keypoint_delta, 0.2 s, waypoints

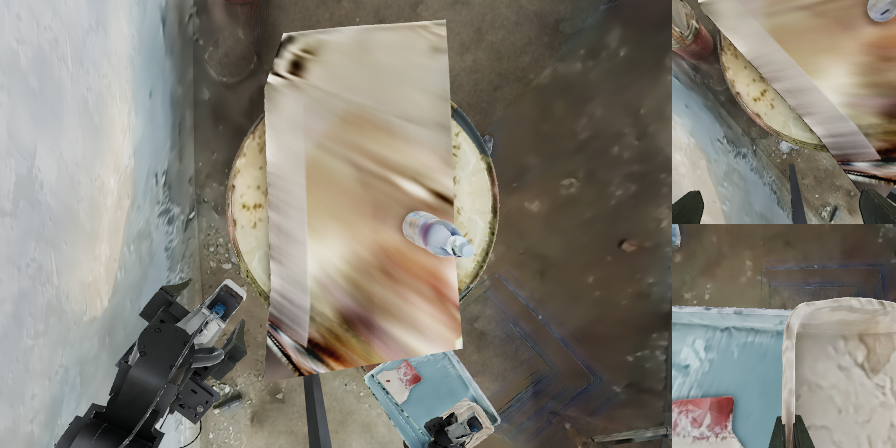R 455 1214 -647, 56 79 24, 59 -19 -79, 6. L -106 667 -174, 33 86 38, 75 0 -66, 92. Camera 1850, 10 99 -8, 99 -10 0

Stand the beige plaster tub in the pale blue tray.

R491533494495499507489504516 L500500500
